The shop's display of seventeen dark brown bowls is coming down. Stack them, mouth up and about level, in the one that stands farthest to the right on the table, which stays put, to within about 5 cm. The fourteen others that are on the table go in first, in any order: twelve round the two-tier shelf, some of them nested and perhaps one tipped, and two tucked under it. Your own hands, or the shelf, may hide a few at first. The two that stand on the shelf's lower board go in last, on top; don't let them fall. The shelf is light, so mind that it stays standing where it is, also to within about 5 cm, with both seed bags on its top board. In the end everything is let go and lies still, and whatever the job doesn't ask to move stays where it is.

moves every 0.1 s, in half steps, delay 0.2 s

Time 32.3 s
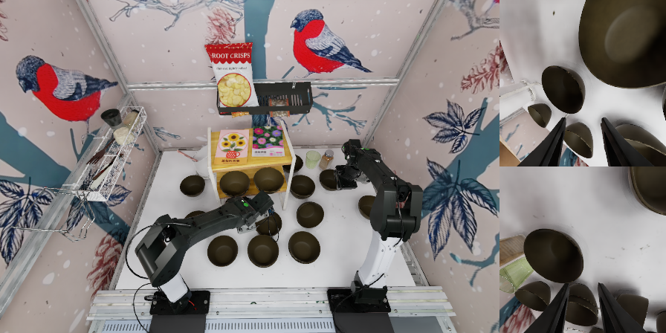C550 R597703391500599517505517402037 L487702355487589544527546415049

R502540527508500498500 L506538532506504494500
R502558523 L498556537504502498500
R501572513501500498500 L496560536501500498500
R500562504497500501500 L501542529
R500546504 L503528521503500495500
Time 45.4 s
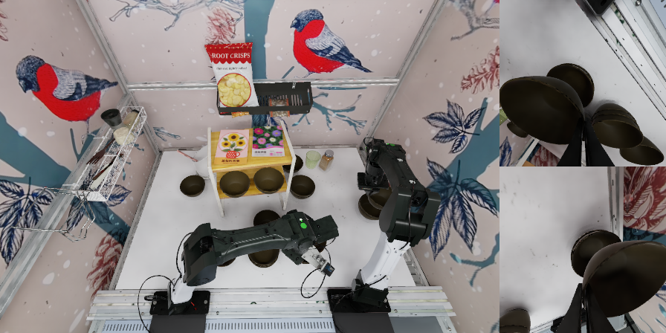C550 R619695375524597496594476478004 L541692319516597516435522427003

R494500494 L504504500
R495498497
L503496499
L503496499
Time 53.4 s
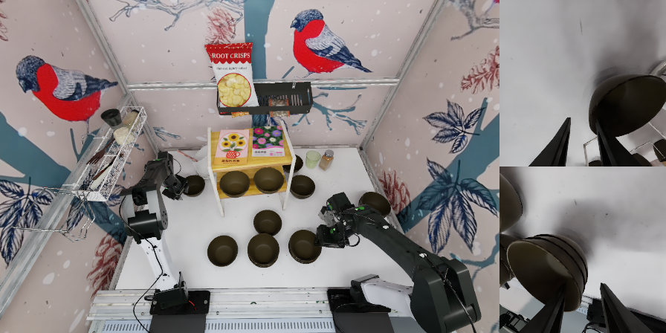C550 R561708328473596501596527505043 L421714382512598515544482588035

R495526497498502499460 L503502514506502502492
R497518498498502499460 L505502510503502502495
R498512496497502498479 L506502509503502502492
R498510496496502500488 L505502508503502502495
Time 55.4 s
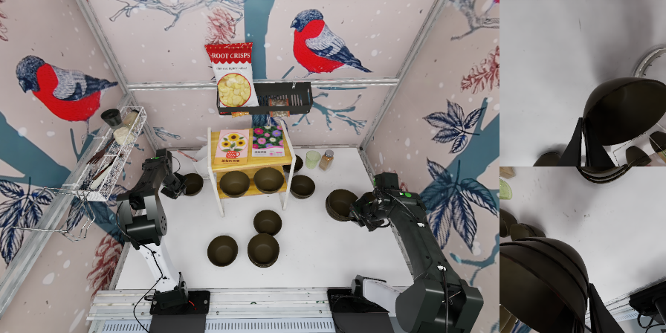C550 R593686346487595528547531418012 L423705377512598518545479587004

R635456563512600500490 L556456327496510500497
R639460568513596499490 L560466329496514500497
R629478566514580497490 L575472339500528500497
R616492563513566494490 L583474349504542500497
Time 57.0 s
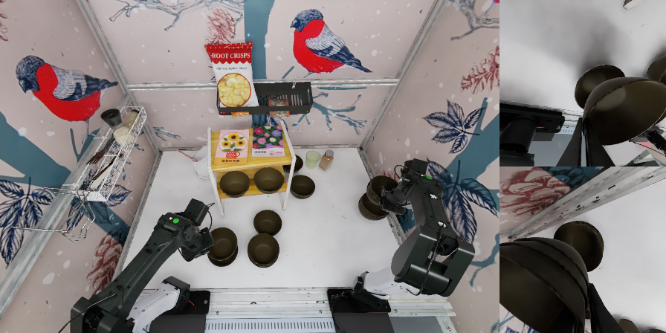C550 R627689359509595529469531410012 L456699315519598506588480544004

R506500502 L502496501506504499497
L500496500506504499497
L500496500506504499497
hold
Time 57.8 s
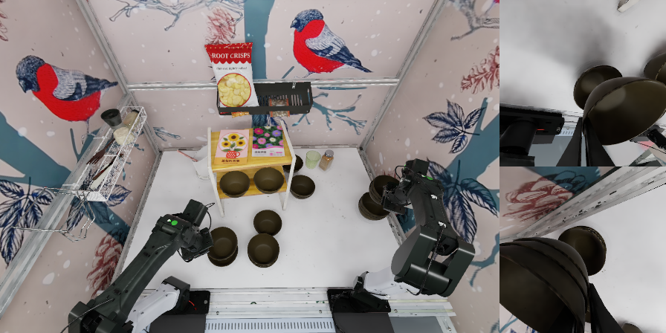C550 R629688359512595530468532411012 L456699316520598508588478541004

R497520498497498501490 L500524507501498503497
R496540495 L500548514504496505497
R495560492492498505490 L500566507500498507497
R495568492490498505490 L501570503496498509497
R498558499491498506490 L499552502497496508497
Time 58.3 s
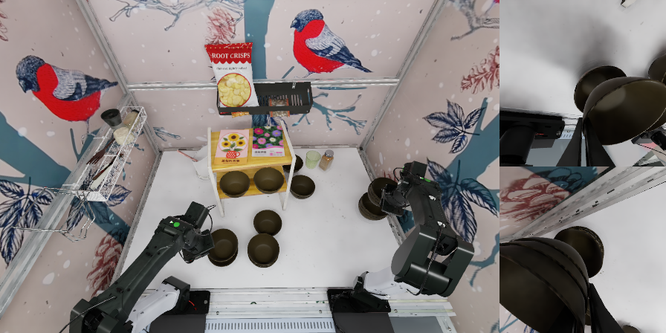C550 R629691359511595529467531411012 L457702315520598508589478541004

R499552502492498505490 L496540502496494507497
R499538502 L497520505500494504497
R497528501498498503490 L497510505498494503497
R498516499 L496504502499494502526
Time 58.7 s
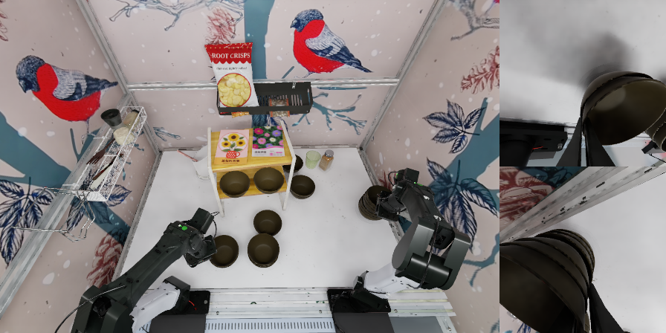C550 R628701357508597523466524409012 L456712314516599504590483539004

R498508499 L496502500498494503526
R498504499499498502529 L487502482491496506519
R496502500499498502529 L481500466484496511500
R490504486492498505522 L473470461481496511500
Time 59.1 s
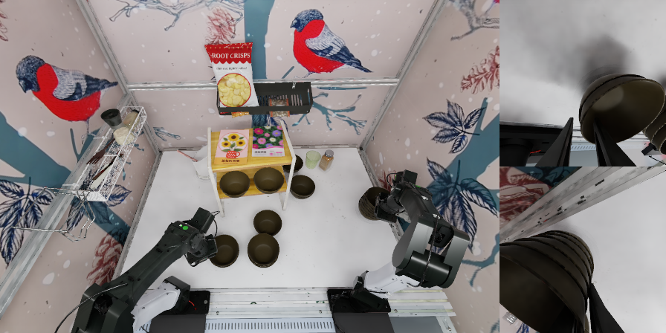C550 R628704357508597522466524409015 L457712315517598506590483539029

R482508472485498509500 L470440462482494510500
R477482462485498509500 L456394495491474506500
R474454455485498509500 L443366523498456503500
R478420457490498505500 L414366542497432505500
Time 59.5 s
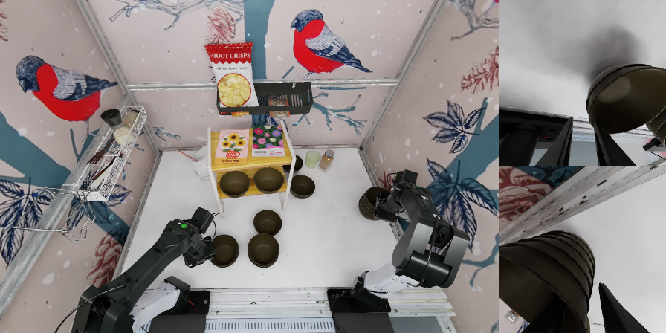C550 R628704356508597522466523409039 L455707312514599500590487542029

R482396462493500503500 L394378546492418505500
R456406453492494502505 L382398550489416502500
R428426442488486504505 L380404554492420502500
R382458424483472504500 L404424543494440501500
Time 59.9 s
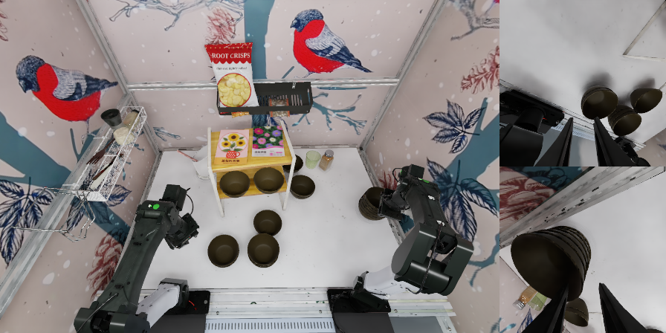C550 R627695354508597522466523409039 L445687322514598511573482566029

R351472421483460504500 L426440531497456501500
R335490416484448502500 L462470507496474500500
R336506411482442503500 L482488495493484500500
R339516413484436502500 L495496490493490500500
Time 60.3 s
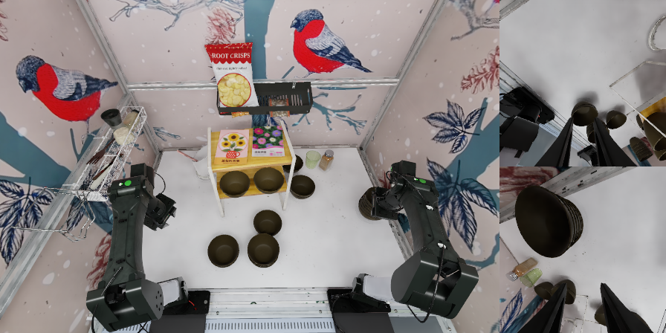C550 R610683348506597524482525405044 L428673333508598517544481588029

R342518417488430500500 L495496492494492498500
R342518420493424500500 L494496494494494498500
R346516422496422500500 L494496494496494500500
R347516423497422501500 L496496495496494500500
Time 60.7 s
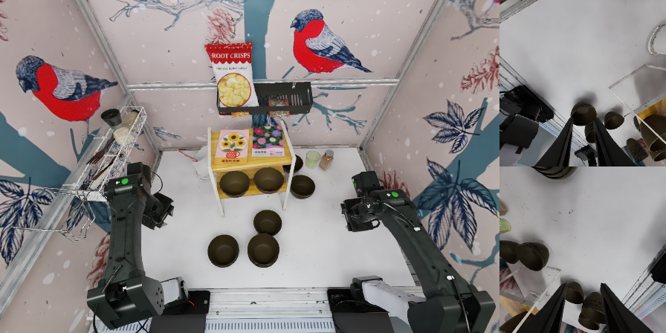C550 R580683339495597523522524405044 L427673333508598516541482589029

R346516425502424501500 L498498496
R346516429505428503500
R345522431505432503500
R359528438503444502500
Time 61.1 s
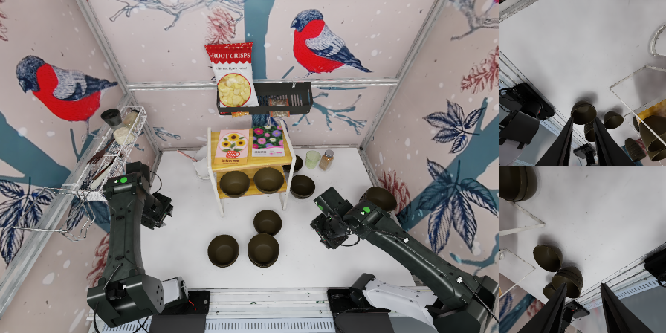C550 R552685327483597520563526427044 L427672332509599514539483591029

R370532443505454503500
R413538465503472502500
R450544482501486498500
R484540495500496496500
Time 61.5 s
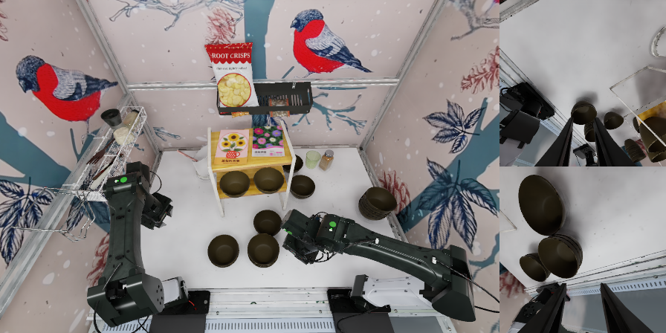C550 R529690316476596513583527452044 L426672332508599514538484591029

R500536496498498492500
R506522494497498493500
R504514493499498494500
R507512493497498493500
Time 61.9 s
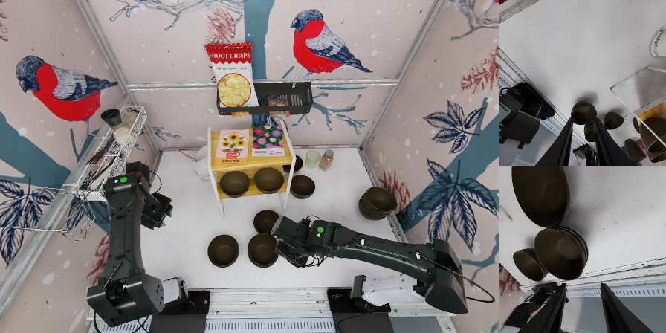C550 R524695316475596513585528455044 L426672332508599514538484591029

R508514491498498492500
R511512490498498492500
R511512490498498492500
R511512490497498493500
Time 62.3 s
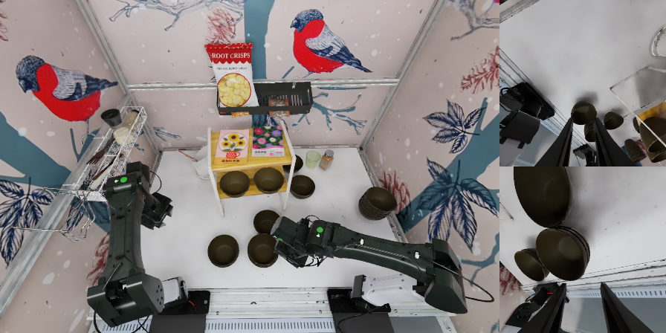C550 R523695316474596514584529455044 L426672332508599514538484591029

R510510492497498493500
R509506494497500493500
R505502496
hold
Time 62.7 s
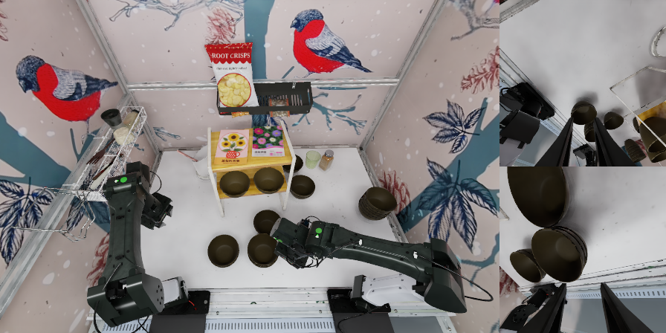C550 R524696315476596513585528455044 L426672332508599514538484591029

hold
R498494503
R496494502
R496494502
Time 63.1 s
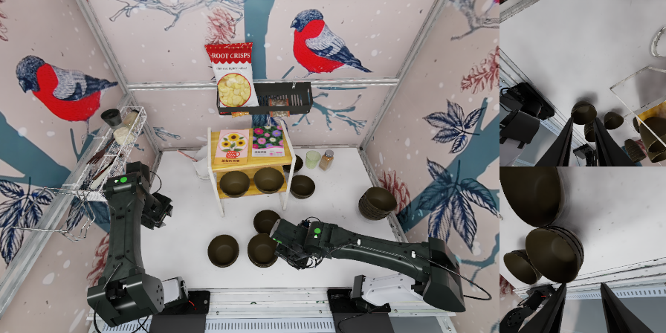C550 R525697315478597512586525455044 L426672332508599514538484591029

R496494502
R496494502
R496494502
R496496502
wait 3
R481520511503500507500
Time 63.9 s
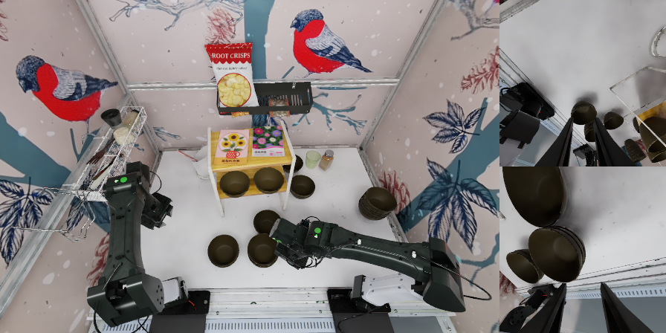C550 R525697315478597513586526455044 L426672332508599514538484591029

R462538523504498512500
R462564523502500511500
R469582518501498506500
R480580513499498502500
R484572511
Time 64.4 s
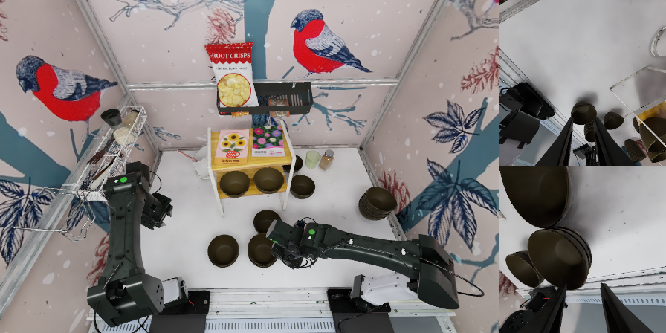C550 R521702317476596513585528455044 L426672332508599514538484591029

R490558508499498502500
R497548505497498501500
R497530505497498501460
R499520502499498502460
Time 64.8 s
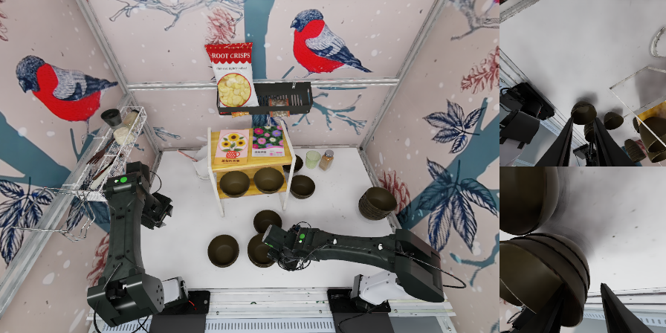C550 R520713317478597513586526455044 L426672332508599514538484591029

R503516499499498502477
R501512498499498502488
R512516493496496495488
R525520487494494491489
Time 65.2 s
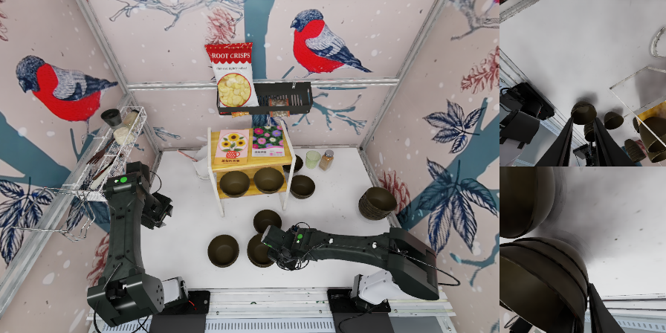C550 R519714318478597513586525455013 L426672332508599514538484591029

R520484484495484492490
R517448480498474496490
R533410478497472501490
R541378484501474510490
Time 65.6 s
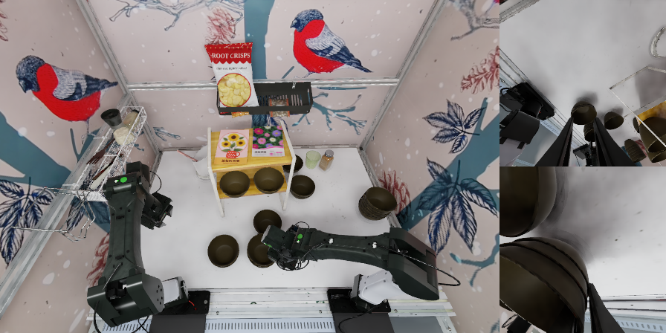C550 R520714317480597512587524458012 L426672332508599514538484591029

R576374511503500514490
R613390532501524510490
R644416550498548503490
R654428556497562501490
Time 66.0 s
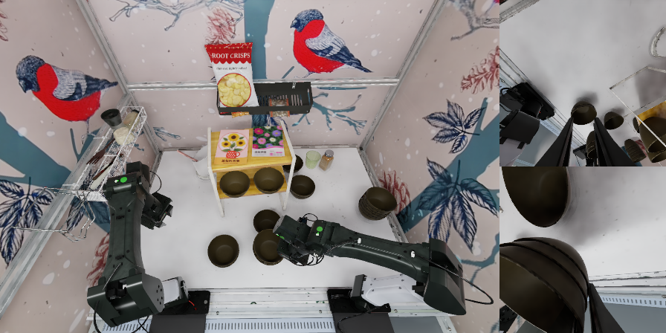C550 R525699317475596511589528465012 L426672332508599514538484591029

R650434558499574502490
R646436561502580504490
R645440562502586504490
R649442565505590503490
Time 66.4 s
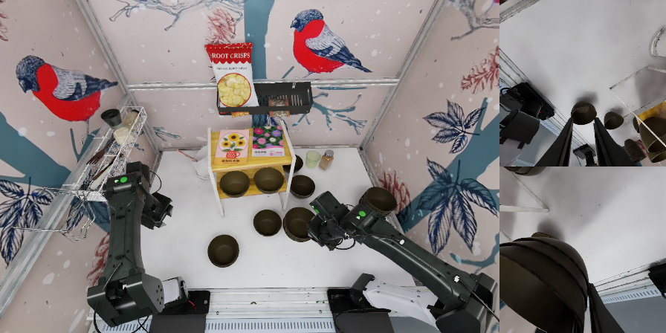C550 R554686330480595522567530432012 L426672332508599514538484591029

R652442567506590502490
R654442571506590502490
R658446573509586501490
R660448572509582501490
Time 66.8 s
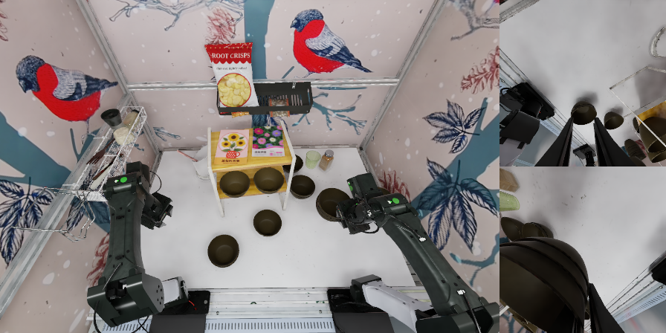C550 R580678341493595531523532408012 L426672332508599514538484591029

R662454570510574499490
R664458574511568498490
R649478572511556498490
R634492569511546498490
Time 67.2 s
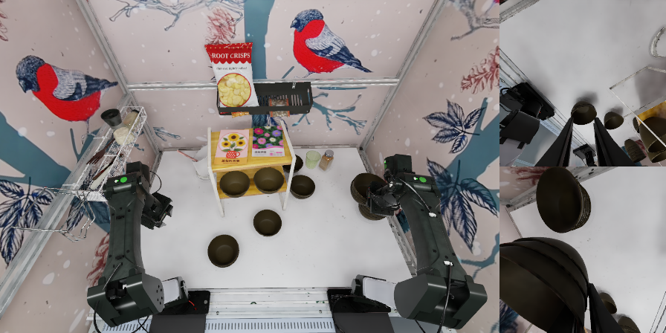C550 R604672350506595532484532407012 L426672332508599514538484591029

R588516547508528498490
R551532528506516499490
R520526513504508498490
R508524505503504499490
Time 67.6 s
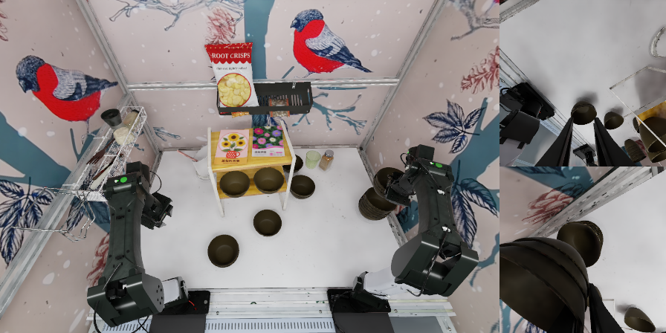C550 R627674358514595527459531414012 L426672332508599514538484591029

R509510508
R511502509504502498490
R511498509507502497490
R511498509507502497490
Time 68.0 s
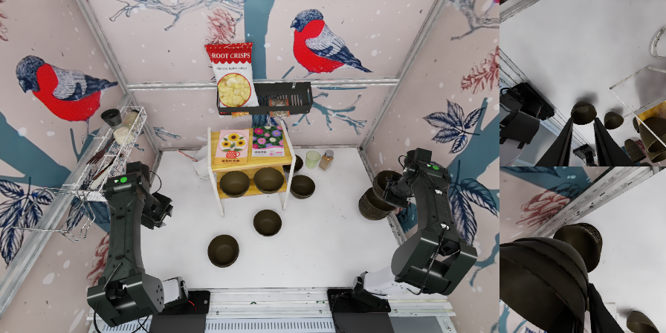C550 R627678358514596526457529414012 L426672332508599514538484591029

R511498509507502497490
R509498508504502498490
R507496507
R504498505
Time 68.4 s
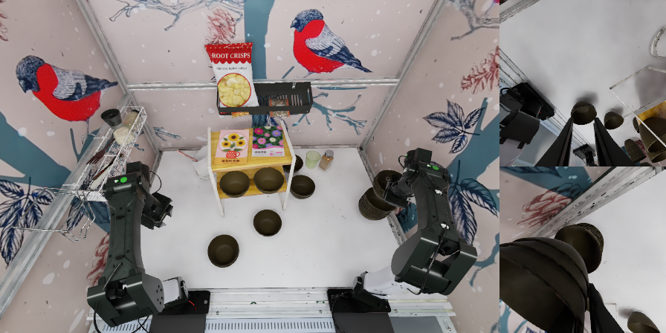C550 R627678358514595526457530415012 L426672332508599514538484591029

R503498502
hold
hold
hold
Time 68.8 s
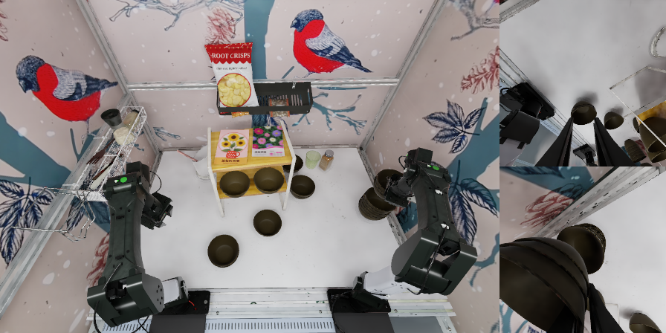C550 R628678359515595528457531415012 L426672332508599514538484591029

hold
R499518502502500501490 L513500494500528500507
R497538501 L526500488498556499507
R495558497500500504490 L546502487501586498500
R494564494497500508490 L563502483504606498500
R496550500500500507490 L576502478507618497500
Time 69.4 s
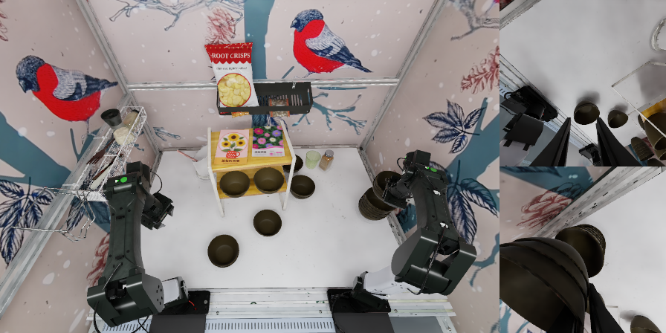C550 R628680359515595527457531415012 L426672332508599514545484588035

R496544502501500506490 L580504468509624497500
R493534503501498506490 L583504475514626497500
R490528501498498506490 L584502485518626497500
R492516502 L585502500530624498500
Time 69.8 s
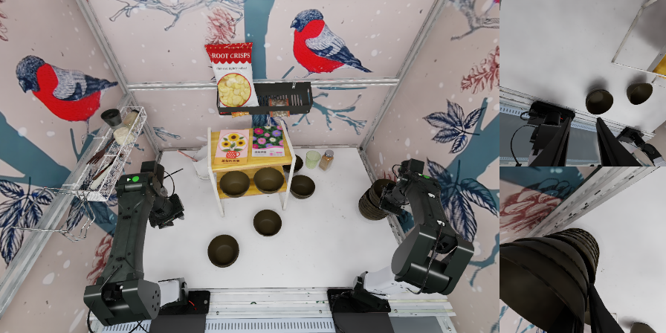C550 R628690357513596524455527415012 L434672332514598511584483552035

R493512500 L586504510542620498500
R491510499500498504529 L589506521551614502500
R491508499500498504529 L592504531557612503500
R485512486496498507522 L608512557553610510500
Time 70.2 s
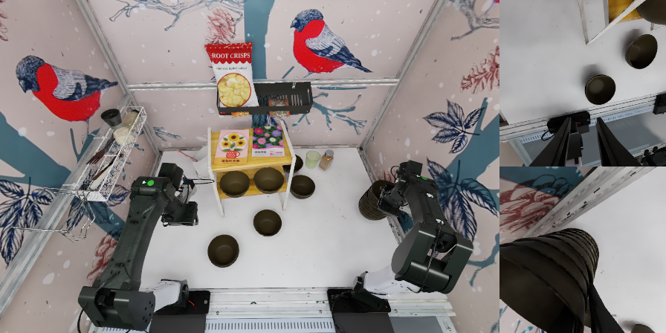C550 R628692357512596524455527415015 L447673332520597511597482485035

R478516472486498510500 L622522581546610518500
R474492459485498512500 L638536577540614526500
R469466452485498512500 L644542564539616532500
R470430457492498509500 L636540540537618531500
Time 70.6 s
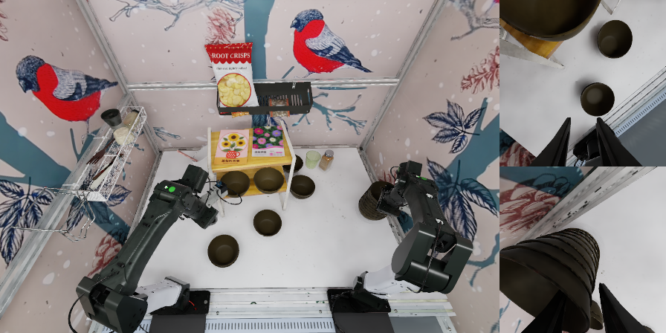C550 R628693357512596524455526415040 L464676340524595518573495432035

R473400464498498503500 L624538525535616530500
R464400479502490501500 L613546506532614532500
R449416486502484501500 L607554493528612534500
R410458507495466504500 L603556480524602530500
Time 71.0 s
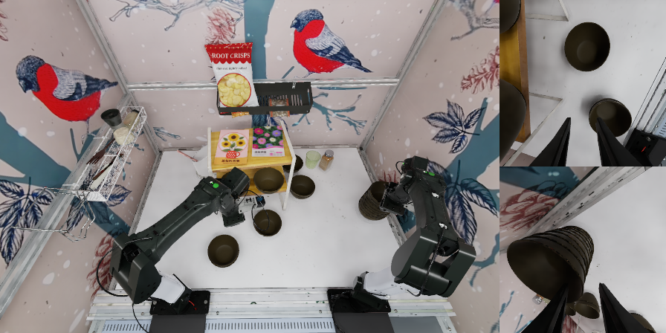C550 R626685354511597522454524414040 L485684345519597517527511404035

R376486527491450503500 L599556476521590523500
R352512543489440502500 L567556484514562516500
R349530550489438502500 L540556490507540512500
R351546554490440501500 L516544498503522507500
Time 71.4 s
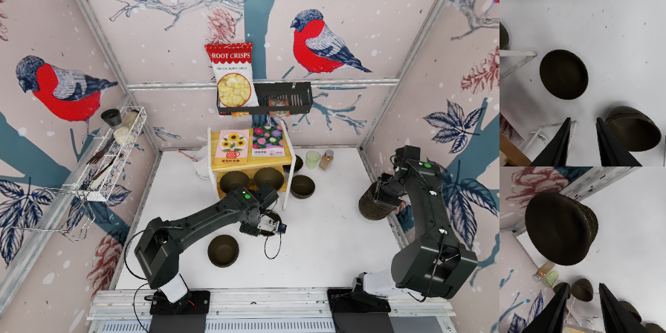C550 R614675359508596526470528409040 L504695341511598518468520407035

R354548561496442500500 L501538498501512506500
R354548565501444498500 L500528493498508503500
R354546568504448498500 L502520494498506503500
R366548564506454499500 L500516493498506503500
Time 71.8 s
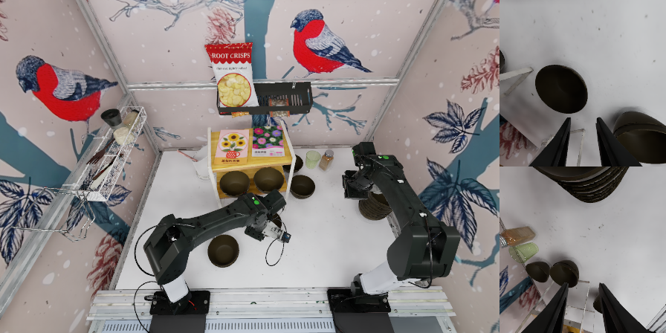C550 R592682368500597523497523403040 L508700341510598519457521412035

R377550562507460500500 L500516493496506502500
R420554539503474499500 L501514491
R452556524500484500500 L501514491
R477542509498490499500 L499514490
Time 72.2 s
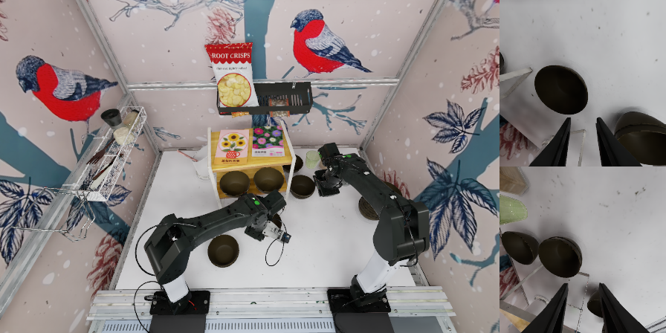C550 R570692377495597522522523405040 L508700342509598519456522413035

R491536496494494498500 L499510490
R494526491494494498500 L500506493
R496520488494494498500 L502502497
R495516485494494498500
